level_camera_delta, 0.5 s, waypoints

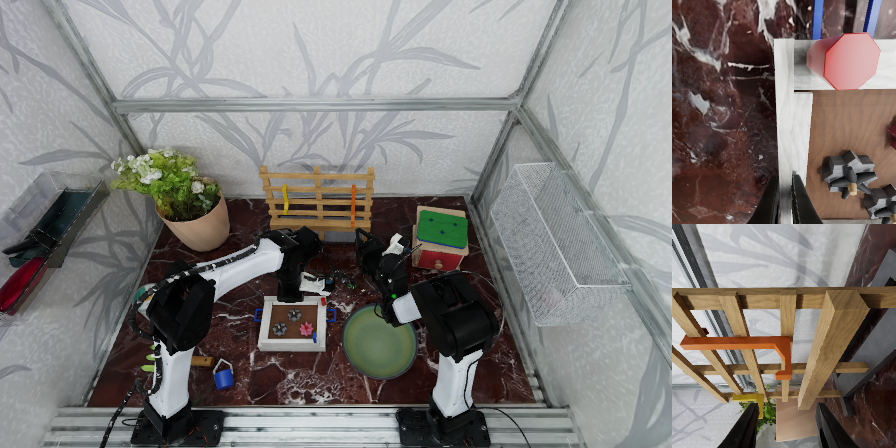R 57 740 554, -39 2 92, 1 100 -2, 38. L -127 842 422, 0 100 0, -1 0 -100, 7. Camera 898, -1 78 63, 100 1 0

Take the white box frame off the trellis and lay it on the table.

R486498534503497501499 L498494500500500501523
